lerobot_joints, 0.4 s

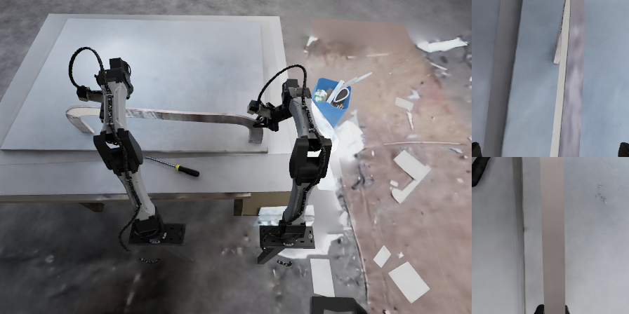R joints 2 114 104 -72 -44 -84, 402 -122 179, 8 70 -71, 100 -5 6, 11. L joints 13 122 127 -79 -40 -78, 418 461 222, 5 67 -74, 99 7 14, 93. Camera -181 -32 989, 47 -1 -88, 2 -100 2
{"right_j1.pos": 1.5, "right_j2.pos": 113.8, "right_j3.pos": 103.7, "right_j4.pos": -72.0, "right_j5.pos": -44.0, "right_j6.pos": -83.9, "right_grip.pos": 12, "left_j1.pos": 13.4, "left_j2.pos": 122.4, "left_j3.pos": 126.7, "left_j4.pos": -78.8, "left_j5.pos": -39.7, "left_j6.pos": -78.0, "left_grip.pos": 99}

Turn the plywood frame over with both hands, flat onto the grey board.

{"right_j1.pos": 1.5, "right_j2.pos": 113.6, "right_j3.pos": 102.3, "right_j4.pos": -70.9, "right_j5.pos": -44.4, "right_j6.pos": -83.7, "right_grip.pos": 0, "left_j1.pos": 13.1, "left_j2.pos": 123.8, "left_j3.pos": 127.9, "left_j4.pos": -77.5, "left_j5.pos": -40.0, "left_j6.pos": -70.0, "left_grip.pos": 100}
